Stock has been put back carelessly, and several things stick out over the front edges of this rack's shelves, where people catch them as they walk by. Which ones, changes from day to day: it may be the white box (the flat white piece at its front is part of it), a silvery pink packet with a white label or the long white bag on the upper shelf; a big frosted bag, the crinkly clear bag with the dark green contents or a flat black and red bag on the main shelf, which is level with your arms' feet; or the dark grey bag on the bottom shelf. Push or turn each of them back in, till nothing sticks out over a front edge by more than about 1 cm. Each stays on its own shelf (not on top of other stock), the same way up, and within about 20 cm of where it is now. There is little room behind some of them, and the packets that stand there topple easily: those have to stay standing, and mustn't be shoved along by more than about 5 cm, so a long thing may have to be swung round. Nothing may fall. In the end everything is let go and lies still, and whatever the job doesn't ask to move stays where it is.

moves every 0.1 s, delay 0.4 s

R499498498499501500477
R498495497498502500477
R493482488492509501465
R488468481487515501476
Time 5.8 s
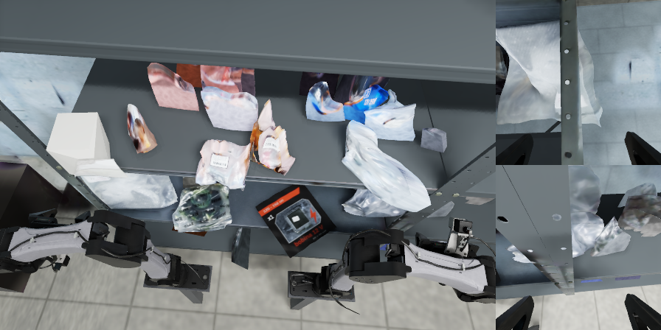C560 R639711318515557581599496484092 L383711332503555583400497506092

R480449470481525499465
R473438462479533499476
R466439459481540500465
R463445458484544501476
R461452459489547500492
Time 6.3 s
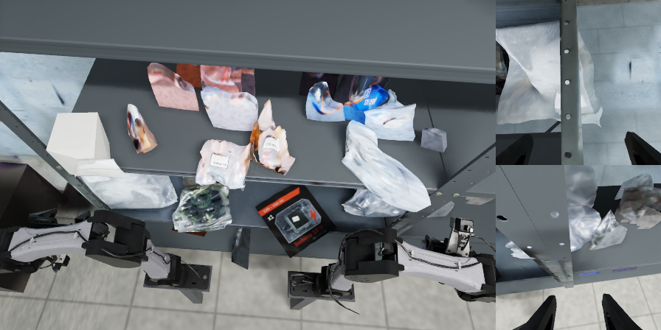C560 R638707315521563574597494478041 L383711332503555583400497506092

R461453459492548498500
R454451466495546491500
R447447472496543485500
R436458496500524483500
R429467516502506482500
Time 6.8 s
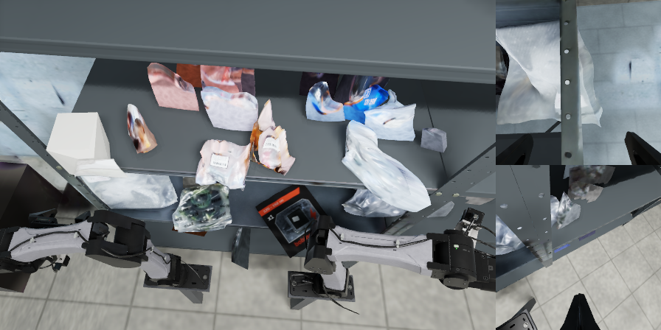C560 R625680300558573536573474436000 L383711332503555583400497506092

R442486533506487489500
R457495540509477495500
R478501529509481501500
R490503521509488503500
R492502517507490502500
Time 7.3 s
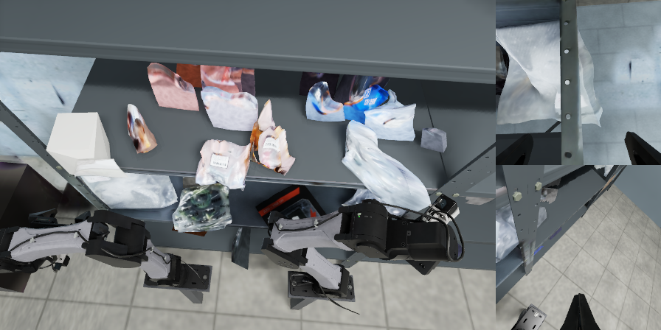C560 R601664303579557522551458425000 L383711332503555583400497506092

R493499513506492501500
R494497508504495500500
R496497505503498499500
R499497501
R499497501
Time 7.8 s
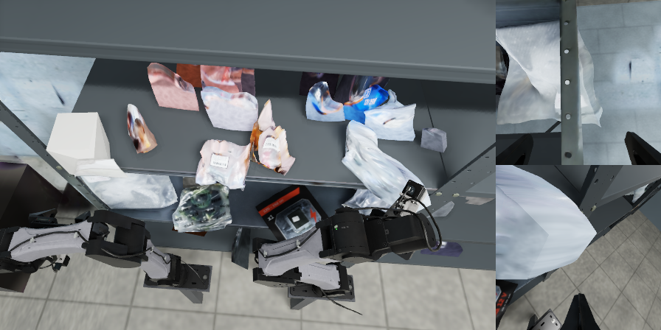C560 R596665311571556541566465433000 L383711332503555583400497506092

R498497502
R498497502
R498498501
R498498501
R499498500
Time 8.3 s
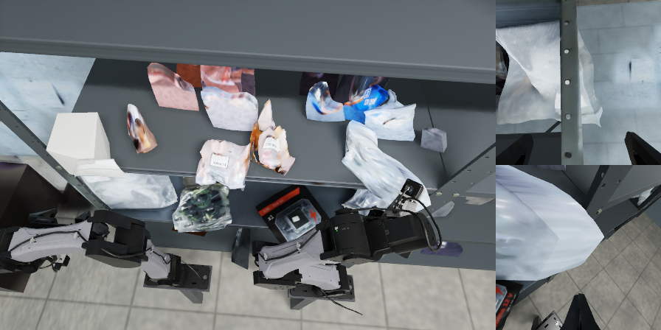C560 R595665312570556544567467434000 L383711332503555583400497506092

hold
hold
hold
R500500501500499500500
R501499502501498500500
